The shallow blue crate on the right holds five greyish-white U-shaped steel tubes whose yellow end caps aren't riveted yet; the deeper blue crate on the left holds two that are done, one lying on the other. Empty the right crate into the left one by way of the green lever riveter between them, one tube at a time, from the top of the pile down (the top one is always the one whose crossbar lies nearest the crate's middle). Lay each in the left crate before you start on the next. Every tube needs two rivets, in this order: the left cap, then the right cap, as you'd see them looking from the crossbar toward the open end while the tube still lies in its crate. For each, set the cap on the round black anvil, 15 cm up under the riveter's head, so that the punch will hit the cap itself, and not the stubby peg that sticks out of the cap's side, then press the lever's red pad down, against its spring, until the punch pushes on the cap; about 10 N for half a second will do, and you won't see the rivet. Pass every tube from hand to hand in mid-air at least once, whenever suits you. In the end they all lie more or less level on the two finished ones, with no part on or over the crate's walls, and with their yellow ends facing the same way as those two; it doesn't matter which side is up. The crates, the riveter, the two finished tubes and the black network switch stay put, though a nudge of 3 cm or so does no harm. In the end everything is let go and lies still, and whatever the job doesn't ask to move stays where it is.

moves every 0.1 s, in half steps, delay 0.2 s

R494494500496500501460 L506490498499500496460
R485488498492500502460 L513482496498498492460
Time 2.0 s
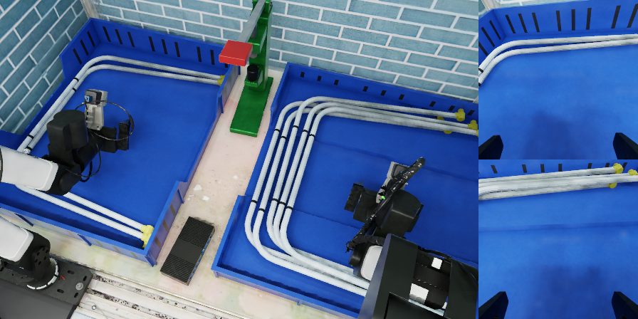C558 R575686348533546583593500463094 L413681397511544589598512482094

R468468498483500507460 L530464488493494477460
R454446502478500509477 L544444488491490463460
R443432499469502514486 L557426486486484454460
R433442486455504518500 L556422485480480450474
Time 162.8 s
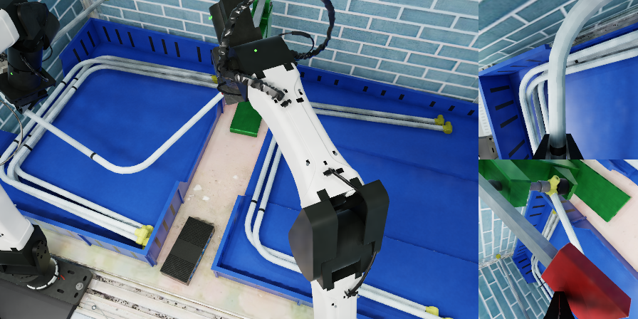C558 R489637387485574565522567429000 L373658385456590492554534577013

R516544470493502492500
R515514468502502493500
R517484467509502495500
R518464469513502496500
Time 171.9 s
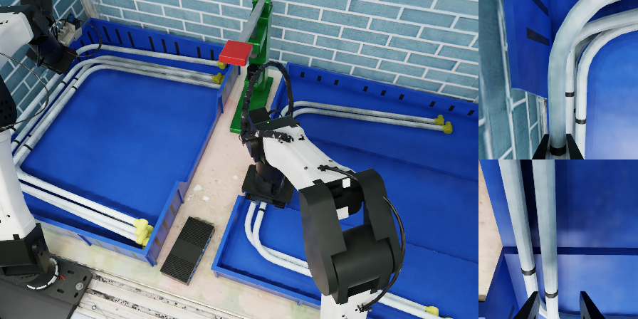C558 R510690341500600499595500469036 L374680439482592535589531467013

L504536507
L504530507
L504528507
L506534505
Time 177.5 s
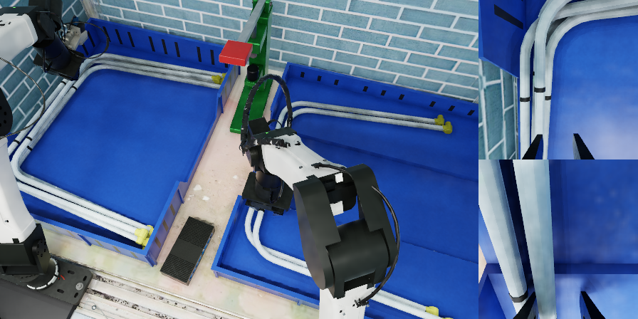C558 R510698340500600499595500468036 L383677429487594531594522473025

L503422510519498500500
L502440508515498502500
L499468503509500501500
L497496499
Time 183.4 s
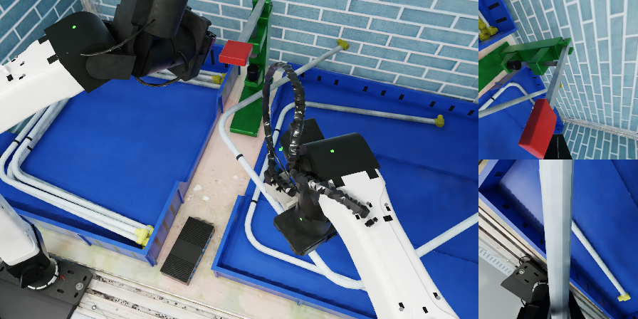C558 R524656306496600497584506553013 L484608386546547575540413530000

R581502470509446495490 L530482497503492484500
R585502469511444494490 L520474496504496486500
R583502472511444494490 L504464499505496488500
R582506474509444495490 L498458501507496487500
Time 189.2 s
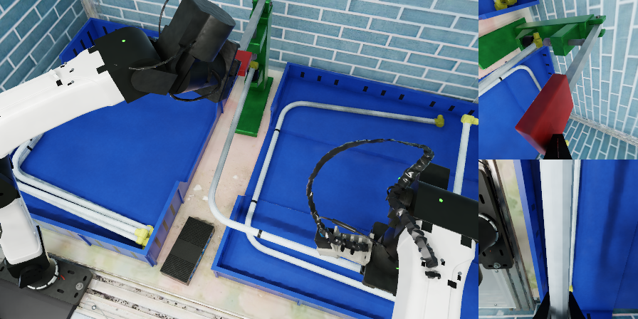C558 R552662295497600498537503593013 L493621383545557569536418544000

L488588502479498519500
L487584500481498519500
L488582502481498519500
L486578502482496516500
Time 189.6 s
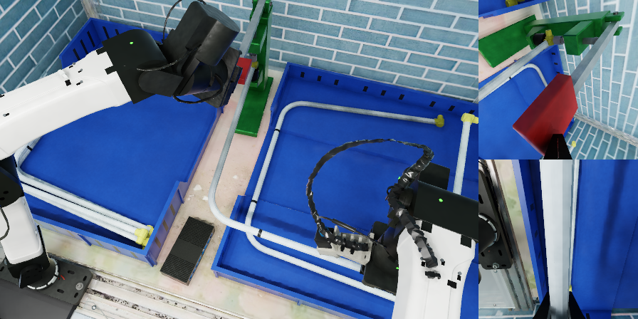C558 R552663296497600499536502593013 L494627382544562565539422549000

L486576502482496516500
L486570502483496514500
L486566502486496515500
L486562502488496514500
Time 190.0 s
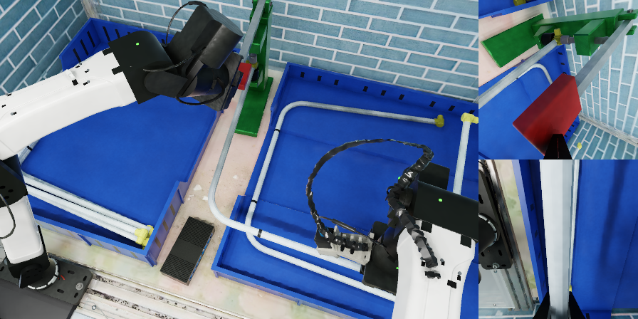C558 R552663296497600499536502593013 L494630382542565563541424551000

L486560502488496514500
L486558502488496514500
L486558502488496514500
L485552500489498512500
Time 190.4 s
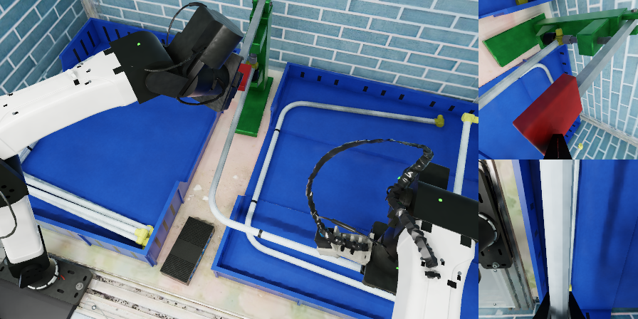C558 R552662296498600498536502593013 L494631382542566562541425552000

L485538500492498509500
L487518500495498506500
L491510499
L491510499
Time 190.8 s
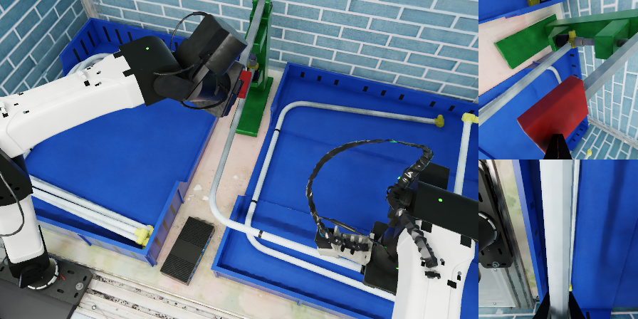C558 R552662296498600498536502593013 L493637383539570560543429555000

L491534497488498510500
L492550494481498514500
L492564494476500518500
L491564492478500517500
L491576492477500520500
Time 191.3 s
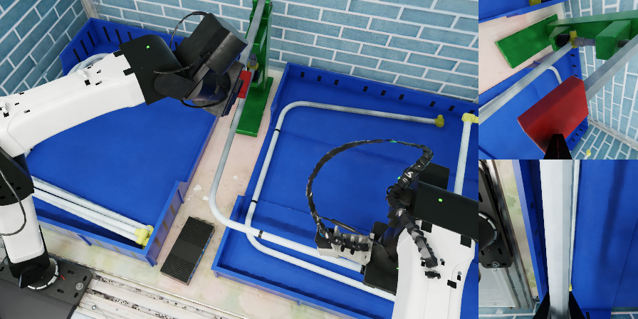C558 R552662296498600498536502593013 L493637383539571559543429557000

L491584490475502520500
L491590490474502523500
L490596488474502525500
L490602488472502525500
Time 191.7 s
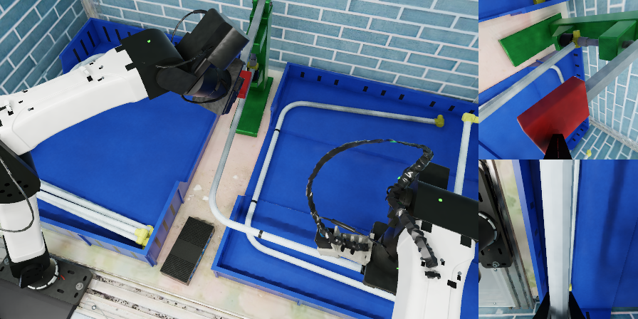C558 R552662296498600498536502593013 L493637383538573557542431559000

L490608488473502527500
L489614487471502528500
L489618487469502529500
L489616487471502528500
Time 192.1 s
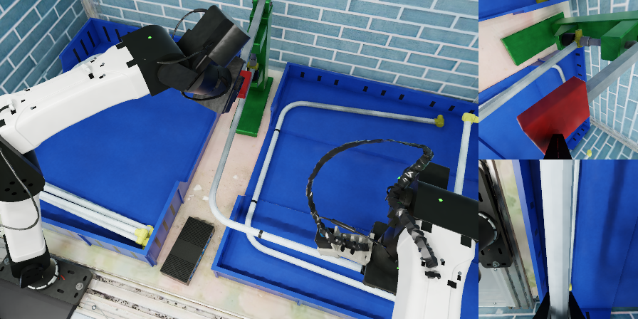C558 R552662296498600498536502593013 L493637383538574555543433561000

L489616487471502528500
L487616485473504527500
L487616485473504527500
L489616485473504527500
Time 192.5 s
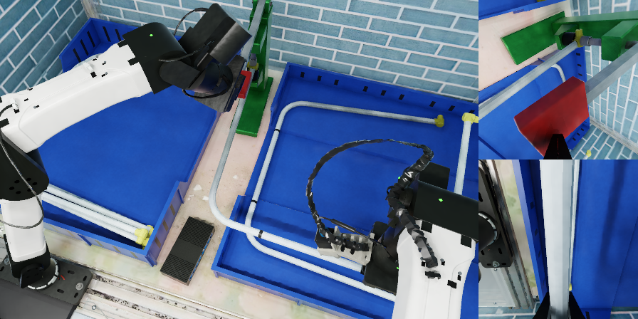C558 R552662296498600498536502593013 L494637383538575555542434562000

L489616485474504529500
L487616485474504529500
L487616485474504529500
L488604487479504526500
L488594487483502524500
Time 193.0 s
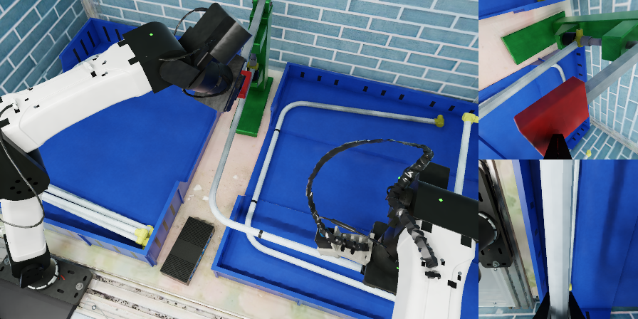C558 R552662296498600498536502593013 L494637383538575554542434562000

L486564490491502518500
L485536492502502512500
L486508494511502507500
L486478496518502505500
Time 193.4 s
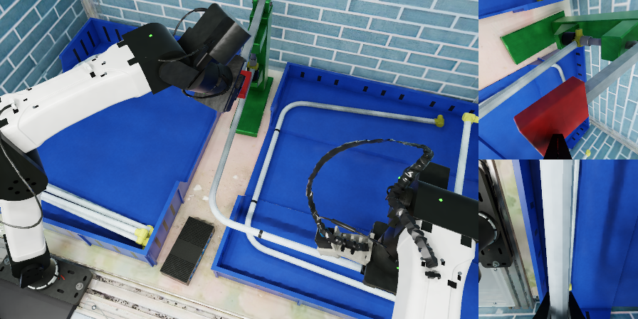C558 R552662296498600498536502593013 L494637383538574555542433562000

L487456498524502503500
L484428497529500497500
L482398497537498491500
L485376498541498483500
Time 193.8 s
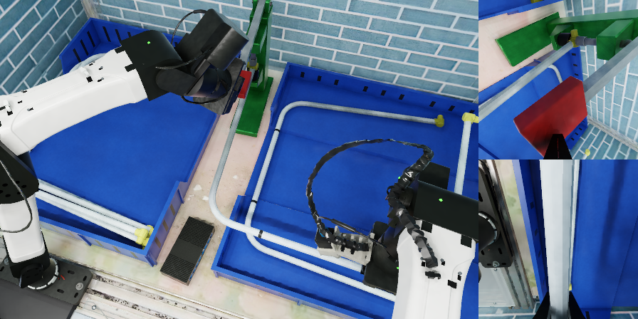C558 R552662296498600498536502593013 L493637383539571558542430558000

R497492499 L484360488541498479500
R497484499 L481356479541498479500
R497482497 L482376476534498483500
R477486501496502501490 L466398471524500490500
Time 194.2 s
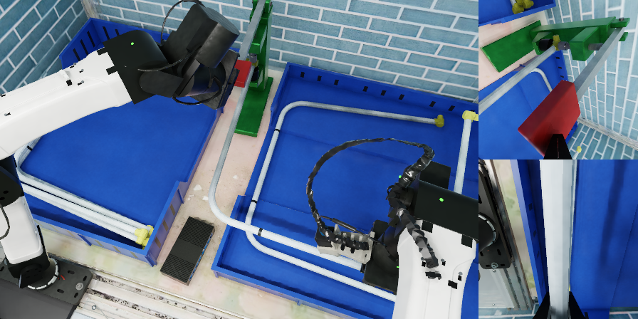C558 R552661296498600500536501593013 L491626383541562567539422548000

R458490507496506501490 L449418466516500497500
R436494518496508501490 L430444463504502511540
R424498520496516501490 L416458459496504522540
R439502513494520502490 L427458466498504520534
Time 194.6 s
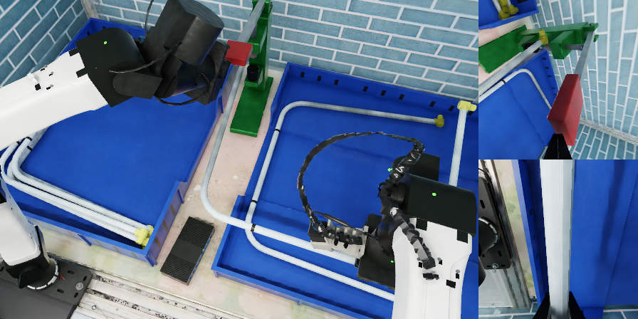C558 R548658299498600502534499594013 L488618379542557571538418543007

R442506516494524500490 L428456470495506516509
R440508521494526500490 L426458473492506515505
R433508525495526497490 L423460476490504514500
R428510531497524497490 L422468478489504512500
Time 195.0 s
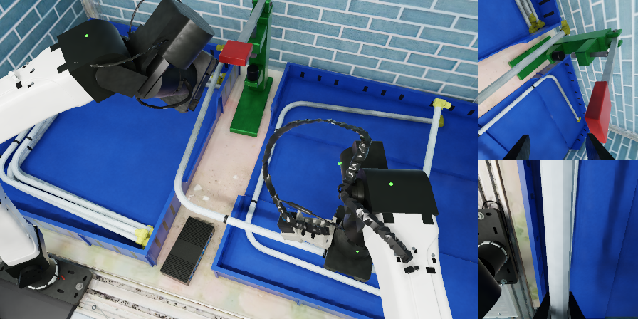C558 R535658301496600500536501593013 L478621374533568565552429548047

R427510535501528496490 L426476477487504512500
R427512540503528495490 L426482477485504513500
R448510535505524494490 L444474482492504507500
R449510537505524494490 L447476483492502507500
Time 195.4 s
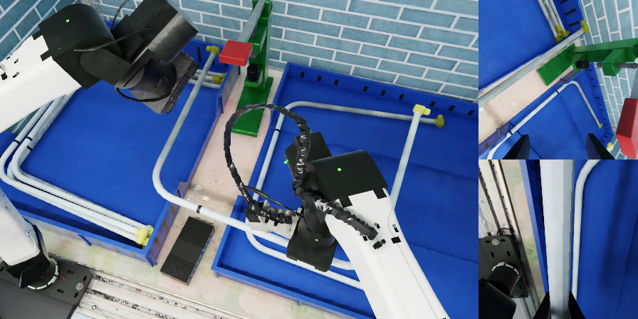C558 R522659304495600497540505591013 L468624373523579557560442556048

R443512539505522494490 L445482484490502507500
R430514543506518492490 L437488486488500510500
R447514538506516492490 L450486488492502507500
R447514540506518492490 L450492488492502509500
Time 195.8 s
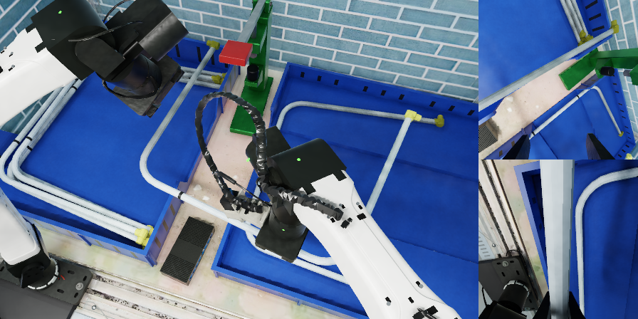C558 R511660308494600497547506588013 L459628371514586549564455562048

R444512543508518491490 L450502486491502511500
R431514547508518491490 L439514488488500514500
R447516540508514491490 L450508488491500511500
R449518539510516491490 L450508486491500511500
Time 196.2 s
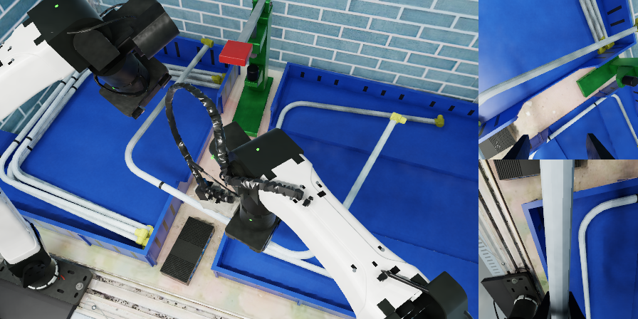C558 R500661312494600496551506585013 L451632371505591541566466567048

R448518542511516488490 L450510486491502511500
R433520548511516488490 L439520486486500517500
R449520543511512488490 L450508488492502513500
R453522544513514488490 L453510485493502513500
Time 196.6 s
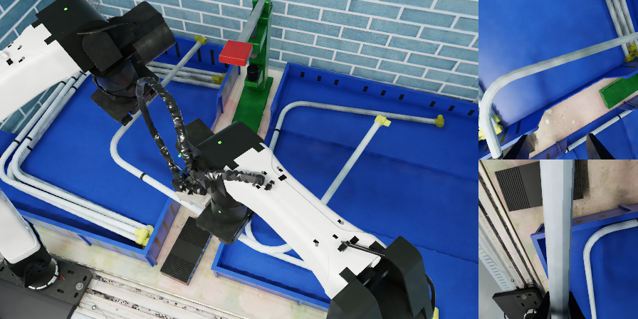C558 R488662315494600496556507583013 L444639370494595532567480571048

R453522544514516485490 L451522484492502513500
R442524550516516484490 L443532484488500516500
R439532553519516481490 L441534485488500516500
R446536555523516478490 L445536484490500516500
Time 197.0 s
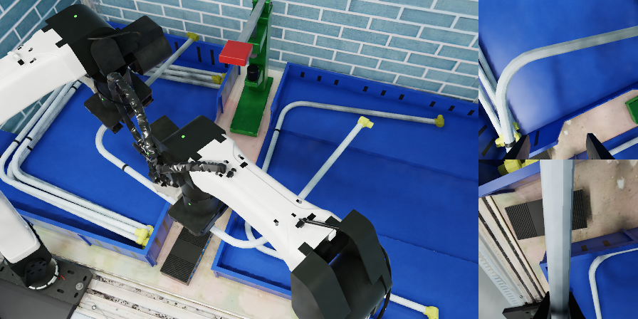C558 R476664320494600497559506580013 L436646368484596523567494574048

R464530551524514478490 L457528484493502513500
R474528552526514475490 L464532486494504508500
R485526551528512475490 L471532486495504506500
R496522547526512475490 L476526489
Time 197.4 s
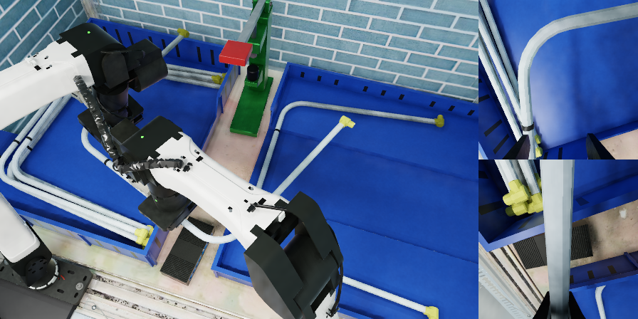C558 R464669324497600500563502577013 L427656365473596511565510575048

R511518536520508477490 L484522497502504499500
R522512529519506479490 L492516502505504496500
R525508526517504480490 L494514506505504496500
R525506526515504481490 L495506506507504496500
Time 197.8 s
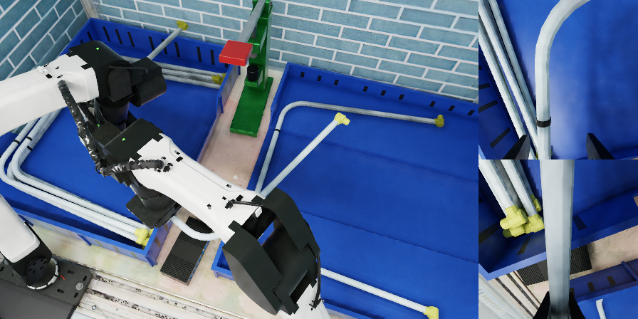C558 R460671327500600505566496575013 L423664362468594505565518574048

R524506524515502483490 L498502507507504496500
R524508524515502483490 L500502506507504496500
R523510520514502483490 L498500507507504496500
R520510517512500484490 L497500505508504498500
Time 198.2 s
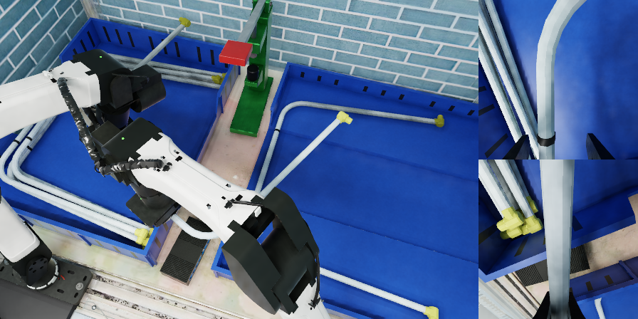C558 R460671328502600506567494574013 L422669362467594504565519574048

R517508514508500487490 L497498505506504498500
R513506508506500492490 L497498505506504498500
R510500505503500495490 L498498507506502498500
R509500501 L497496505506502498500
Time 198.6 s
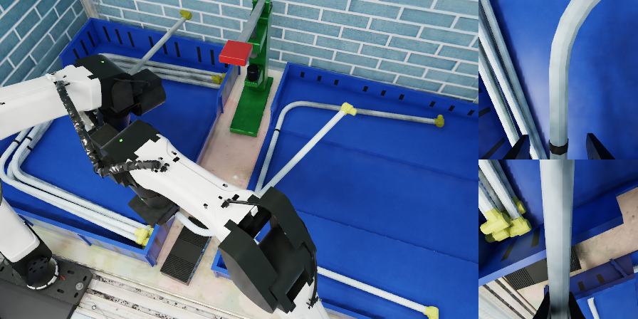C558 R462672330507599511566488574013 L422671362467594504565519574048

R504500501 L497492505506502498500
R504500499 L499490504506504498500
L499488504506504498500
L499486504506504498500
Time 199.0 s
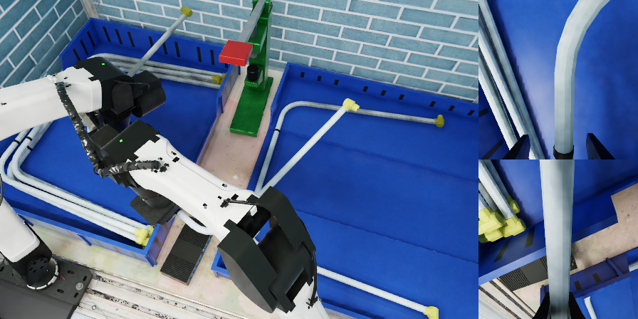C558 R462672330509599512566485574013 L421673363467594504565519574048

L499486504506502498500
L499486503
L499486503
L499488503
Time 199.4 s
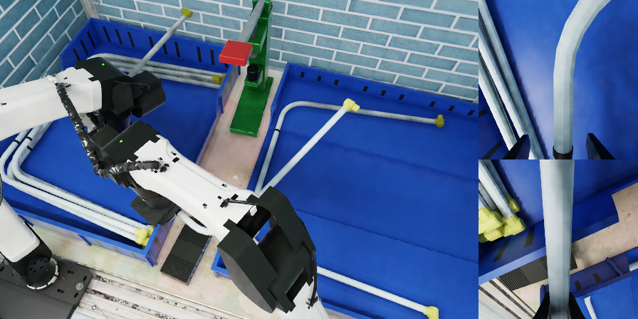C558 R463672330509599512566485574013 L422673363468595505565519573048

L499492503
L499496503
hold
hold
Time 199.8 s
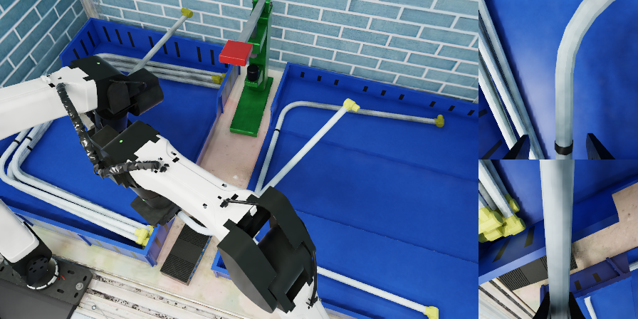C558 R463672330509599512566485574013 L421671363469595507566516574048

hold
hold
hold
hold
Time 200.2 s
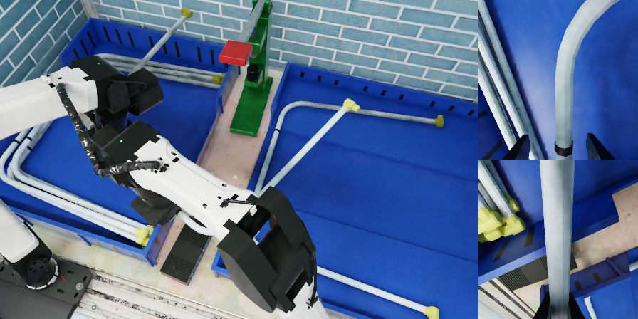C558 R463672330509599512566485574013 L421671363468595507566516574048

hold
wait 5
L501504504500500500482
L505508509500500500482
L504508507500500500460
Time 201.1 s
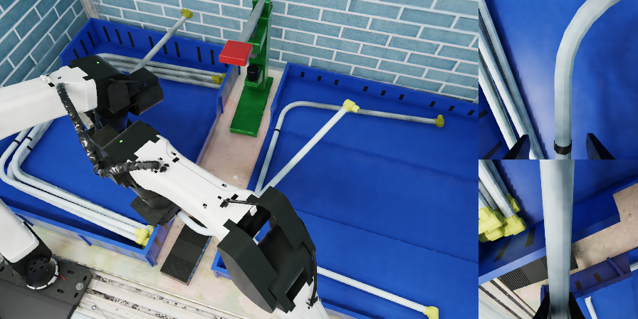C558 R463672330509599511566486574013 L421671363468595507566516574048

L504508507500502500469
L501510504499502503488
L501510504499500503488
L501510504499500503488
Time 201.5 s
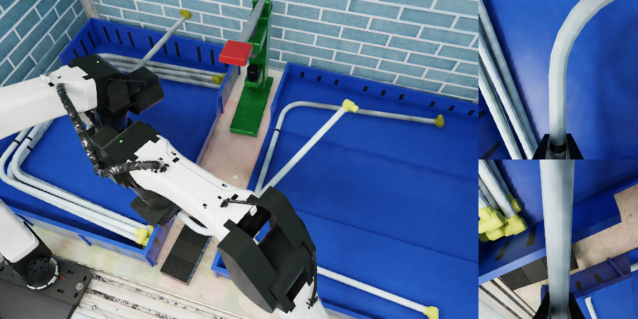C558 R462672330508599511566486574013 L422671364469595508566515574013

L501510504
L501508504
R501496502502500499534 L501508502
R501494502504500499534 L501506502
R506484498503502503525 L500504500
R506480492499506504500
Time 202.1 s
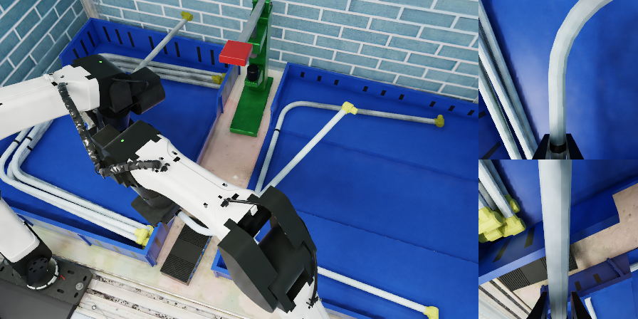C558 R463672330509599512566485574032 L422672364467594507566517573013

R512470486499512509500 L504496499
R519468481497518511500 L504496499
R524460478497526518500 L487486504497498499490
R526456475494530521500 L471478509493498504490
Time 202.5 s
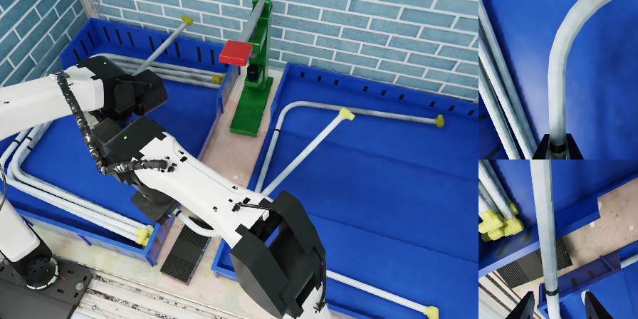C558 R463667331506599516568484572045 L421672364466594507566519573013

R524454478494536527500 L448466516490498507490
R523454480493538530500 L436456524487498512490
R520460483491540532500 L428454531487498512490
R514460491492540534500 L424456532487498512490
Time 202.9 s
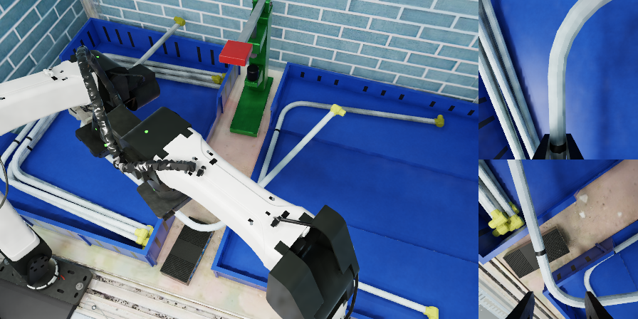C558 R469656329497598521579490560045 L416670366464593503563522574013

R505480494491530526500 L444472522487502511490
R501484502492528528460 L442476522488502510490
R500484506494530529460 L439474526488502508490
R496490508493524525477 L451476524491502505490
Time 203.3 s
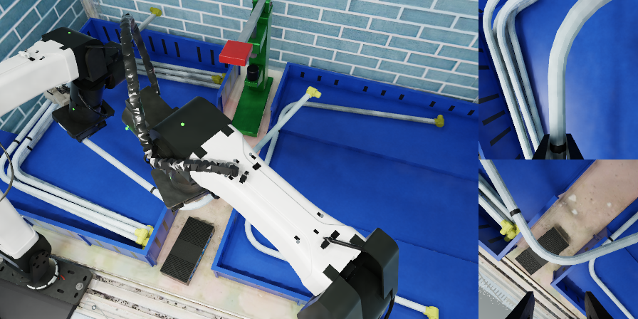C558 R474646328487596525590501544035 L405664371460592498559527576013

R498478515497528530500 L443476531494500506490
R498472521501530535500 L439476532493500504490
R504468532502536539500 L434476536493500504490
R504462539503536543500 L432476536495498504490
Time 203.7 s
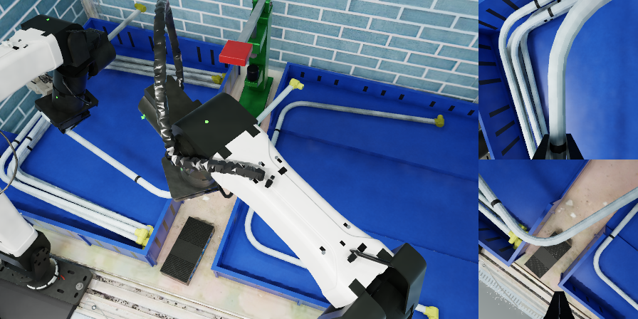C558 R477641330480594529595510531000 L397661375459591495557530577013

R497460545504536545500 L444480530
R495464550504536545500 L458484526494502502490
R494464554504536545500 L476490516494504502490
R493462559504536545500 L488496510494504500490
